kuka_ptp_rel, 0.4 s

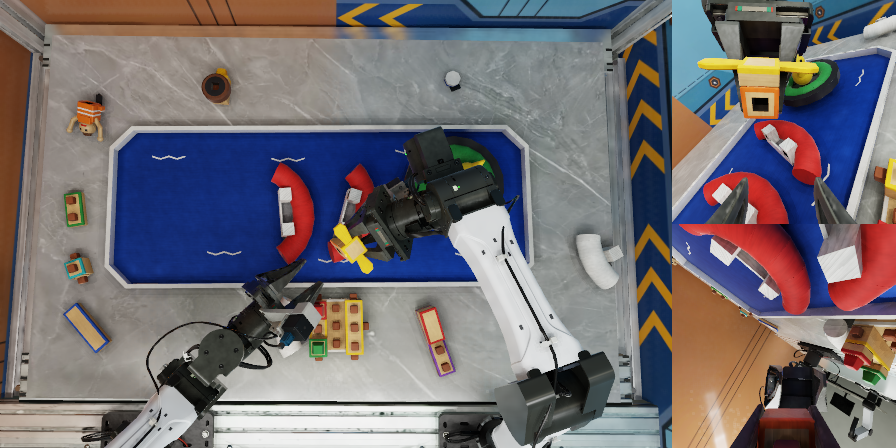R joints 20 123 104 -71 -57 57, 343 -32 155, -27 80 -54, -69 -55 -47, 31. L joints -42 85 22 49 5 28, 286 31 130, 66 -71 -24, -72 -53 -44, 49. Camera 301 -10 860, 10 -1 -100, 1 -100 1

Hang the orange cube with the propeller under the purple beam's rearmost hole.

R: PTP_REL {A1 -0.14, A2 -0.02, A3 0.04, A4 -0.24, A5 -0.04, A6 -0.16}
R: GRIP(0.0)
L: PTP_REL {A1 -0.14, A2 0.16, A3 0.04, A4 0.17, A5 -0.30, A6 0.04}
L: GRIP(48.8)
